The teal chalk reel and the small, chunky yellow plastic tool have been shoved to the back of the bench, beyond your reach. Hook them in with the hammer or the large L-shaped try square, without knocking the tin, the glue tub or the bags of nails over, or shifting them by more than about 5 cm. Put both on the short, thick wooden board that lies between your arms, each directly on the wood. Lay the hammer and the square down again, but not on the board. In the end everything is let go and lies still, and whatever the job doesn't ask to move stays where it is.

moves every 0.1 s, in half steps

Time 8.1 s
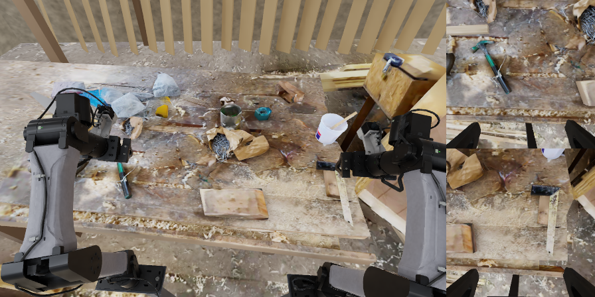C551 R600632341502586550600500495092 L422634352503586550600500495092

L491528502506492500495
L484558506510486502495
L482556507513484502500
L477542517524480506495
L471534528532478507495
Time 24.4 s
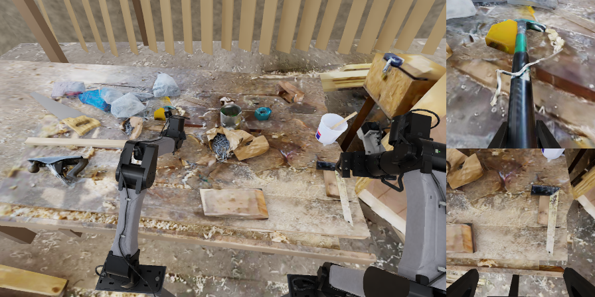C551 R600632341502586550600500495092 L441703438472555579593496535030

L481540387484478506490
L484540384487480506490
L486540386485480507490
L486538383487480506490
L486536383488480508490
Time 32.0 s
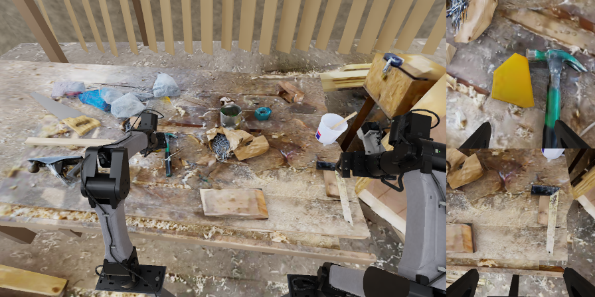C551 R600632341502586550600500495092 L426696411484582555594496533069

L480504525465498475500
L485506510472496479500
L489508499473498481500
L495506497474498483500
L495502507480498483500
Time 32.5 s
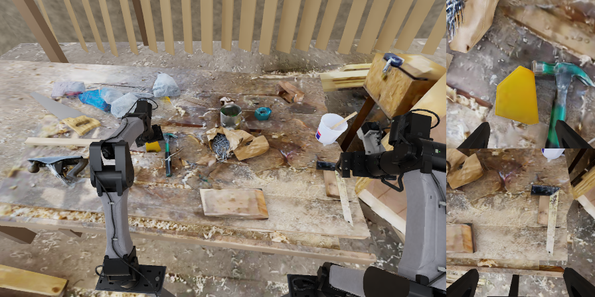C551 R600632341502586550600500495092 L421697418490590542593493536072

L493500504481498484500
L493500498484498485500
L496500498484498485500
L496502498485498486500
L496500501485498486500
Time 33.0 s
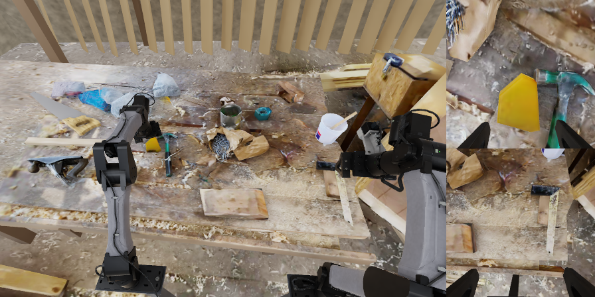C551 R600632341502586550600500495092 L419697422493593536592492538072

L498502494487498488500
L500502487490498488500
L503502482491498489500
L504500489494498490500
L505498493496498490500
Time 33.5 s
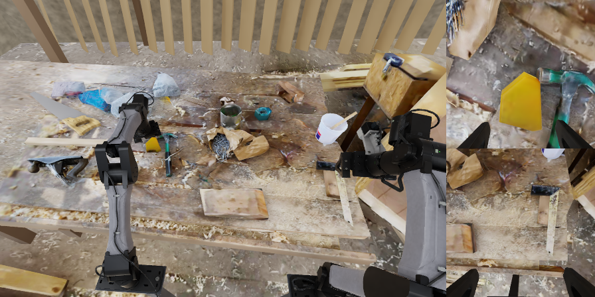C551 R600632341502586550600500495092 L418697421495595531592492539072

L505496496498498491500
L502498496499498493500
hold
hold
hold
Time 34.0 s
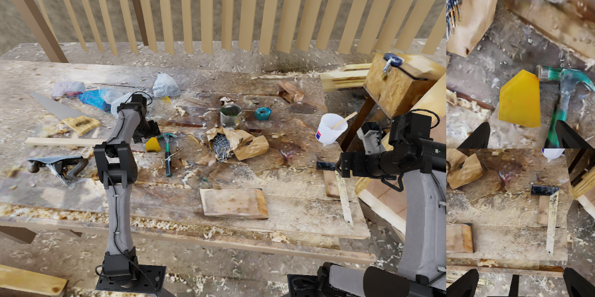C551 R600632341502586550600500495092 L419697420498595531592490539072

hold
hold
L501522502497500500510
L503540503496502501510
L503554503493502501505
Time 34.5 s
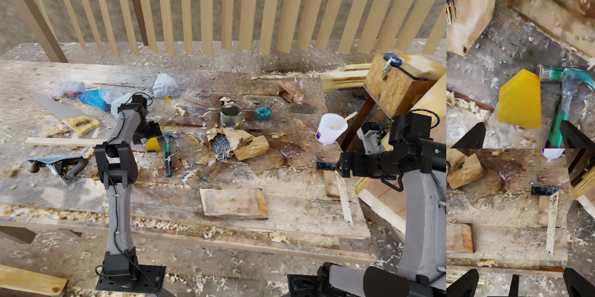C551 R600632341502586550600500495092 L419699420498596529591490539081

L501552504496502501500
L501544507
L502532509
L502530509
L501528507
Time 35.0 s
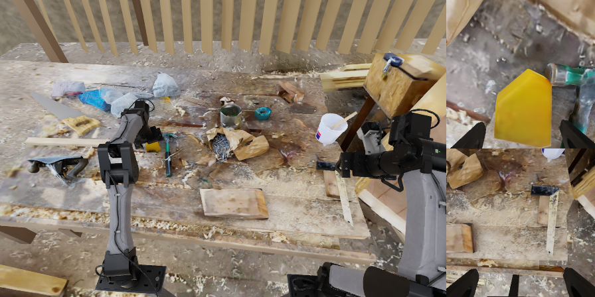C551 R600632341502586550600500495092 L419707419498597526591491540081

L502522509
L502524509
L502526506
L502522506
L502518506
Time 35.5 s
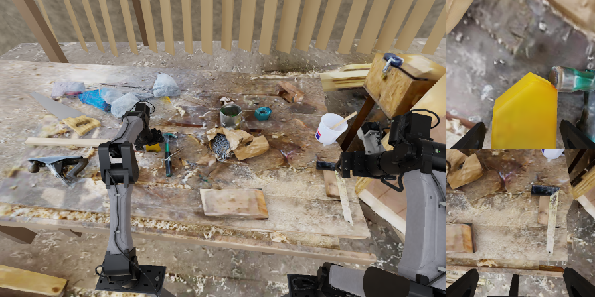C551 R600632341502586550600500495092 L419710420498596526591491540081

L502510506
L502508506
L501508504
L503508503
L503506503
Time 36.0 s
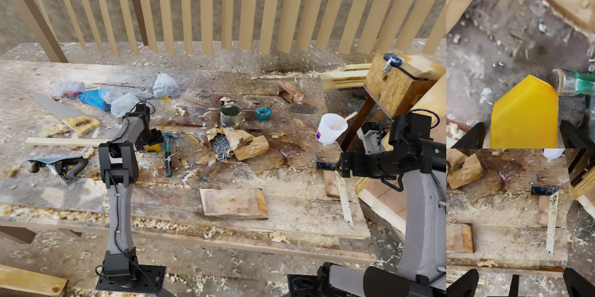C551 R600632341502586550600500495092 L419711420498596527591491539081

L503504503
hold
hold
L501500502500502500460
L501500502500502500460
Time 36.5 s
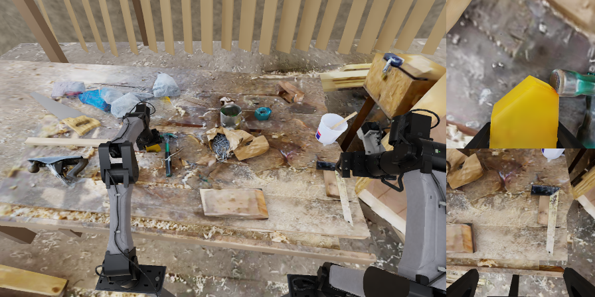C551 R600632341502586550600500495092 L419711420498596528591490539062

L503502500498502501460
L503500500498502501460
L500500500498502501460
L498500501498500501460
hold
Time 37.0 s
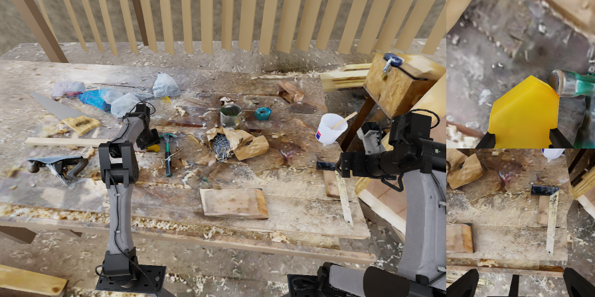C551 R600632341502586550600500495092 L419711421498596528591490539047

hold
hold
hold
hold
L499466493
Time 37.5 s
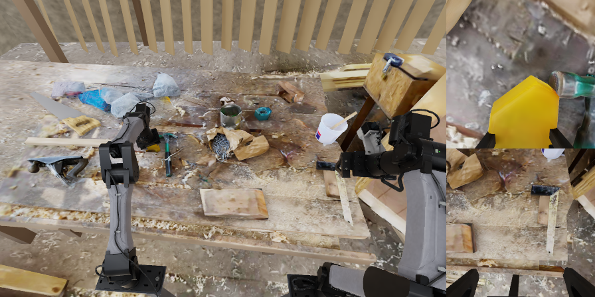C551 R600632341502586550600500495092 L419711421498596527591490539047

L499434490
L510396478500502500490
L522372468503506500490
L542396445501508502490
L560402435506512500490
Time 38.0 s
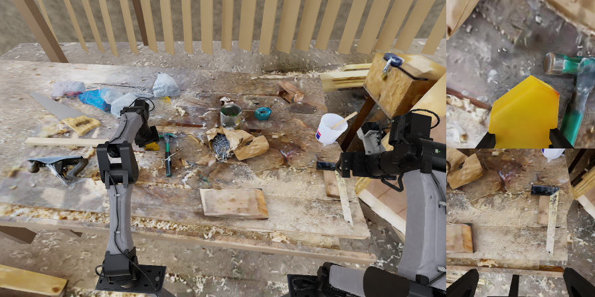C551 R600632341502586550600500495092 L421703414499598522592492539047

L576410435508514501490
L579422451516516500490
L574438460518514500490
L568448457518512500490
L568448457520510499490
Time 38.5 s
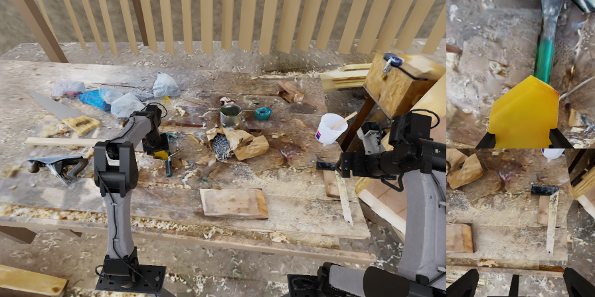C551 R600632341502586550600500495092 L436699400501598518596494528047

L570444461521510497490
L571442463521510497490
L571444460521508497490
L570450456519506497490
L569452451519506497490
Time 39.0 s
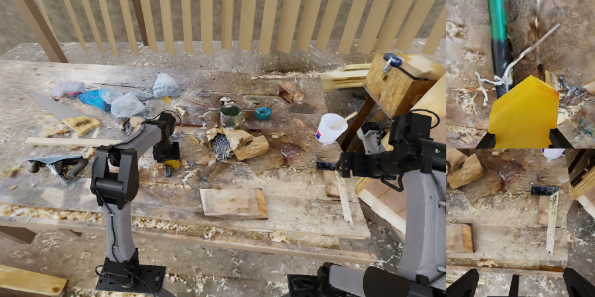C551 R600632341502586550600500495092 L450697388504598519598493517047

L567454452519504497490
L564454452519504497490
L564456452517504498490
L564458452517504498490
L563460451516504497490
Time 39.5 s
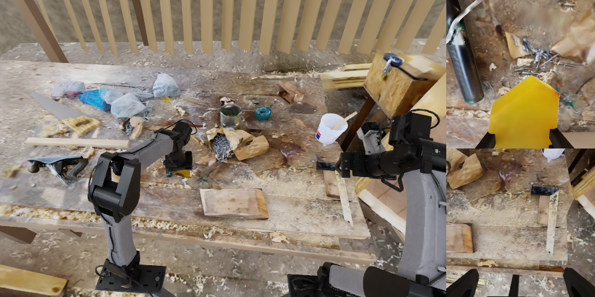C551 R600632341502586550600500495092 L464696377505598520599493508047

L562462449516502497490
L562462449515502495490
L562462449515502495490
L562464446515502495490
L561466445515502495490
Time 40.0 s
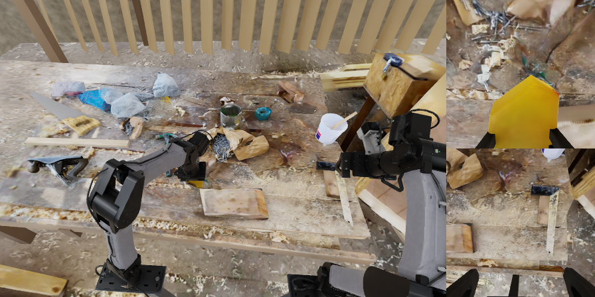C551 R600632341502586550600500495092 L478696365507598520600494499047

L561466445515502495490
L561466448515502493490
L561466448515502493490
L558468448513500494490
L558468448513500494490
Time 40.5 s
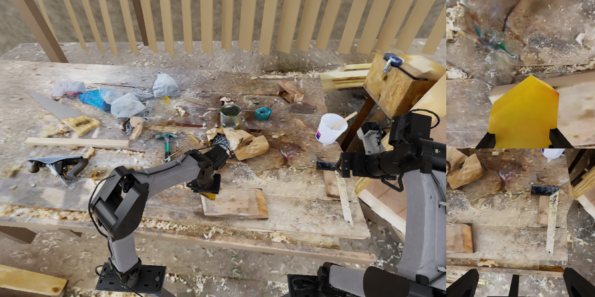C551 R600632341502586550600500495092 L492695353508598520599494489047

L537468466512496492490
L527480474512496492490
L520490480510494494490
L520498480512496495490
L523498480510496494490
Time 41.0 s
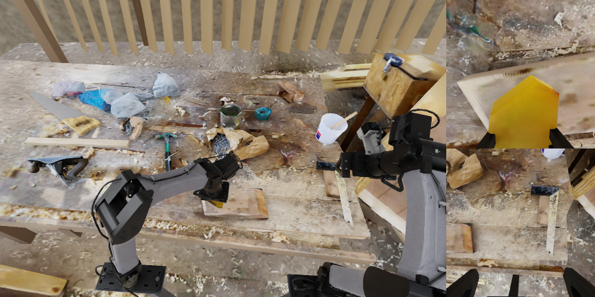C551 R600632341502586550600500495092 L499696346509597521599494486047

L515504490510496494490
L503506500510494494490
L497510505509492495490
L497510505509492495490
L500508506509492495490
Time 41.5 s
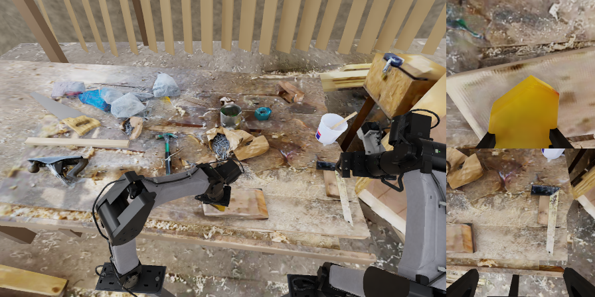C551 R600632341502586550600500495092 L501699345511597522599492486047

L498512504507494496490
L498512504509494498490
L497510503507494499490
L497506503507494499490
L497500503506494498490
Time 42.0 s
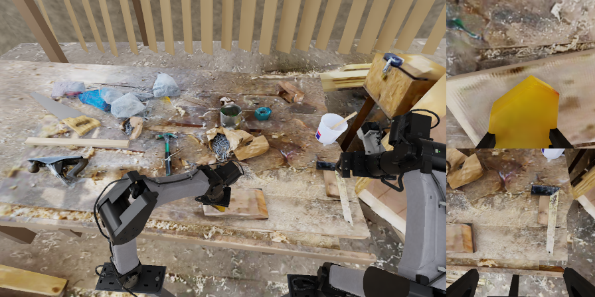C551 R600632341502586550600500495092 L501701345511597523599492486047

L496500501506494498490
L496500501506494498490
L496500501504494499490
L496496501504496499490
L498494501
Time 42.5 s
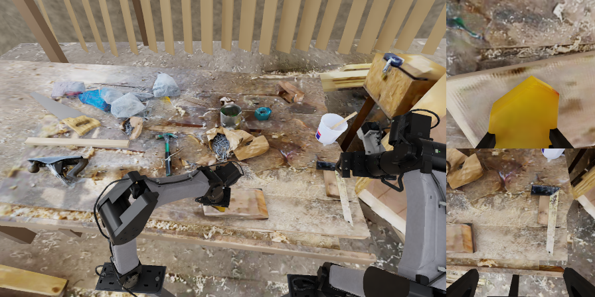C551 R600632341502586550600500495092 L501702345511597524599492487047

L498494501
L497494500
L497494500
L497494500
L497494500
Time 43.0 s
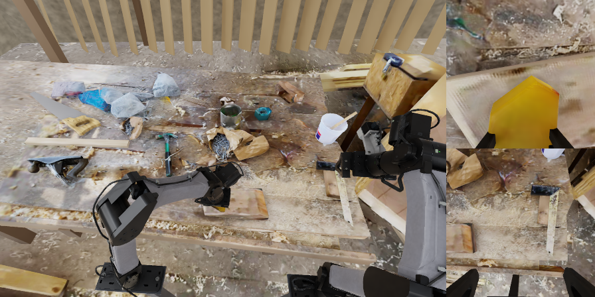C551 R600632341502586550600500495092 L501702345511596525599492488047

L497494500
L497494500500500500532
L498494501500500500532
L498496501500500500528
L499496498
